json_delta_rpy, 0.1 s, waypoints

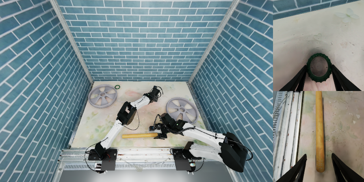R 129 -77 65, -2 58 -82, 100 4 0, 60. L 504 -115 39, 64 -28 -72, -35 -94 5, 60. Camera -109 75 879, 63 -2 -77, -1 -100 1

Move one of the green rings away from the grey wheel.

{"right": {"position": {"x": 0.2, "y": -0.3, "z": 0.4}, "rotation": {"roll": -0.4, "pitch": -0.4, "yaw": -0.5}}, "left": {"position": {"x": -8.1, "y": -42.8, "z": -2.9}, "rotation": {"roll": -0.7, "pitch": -4.2, "yaw": -8.7}, "grip": 0.60}}
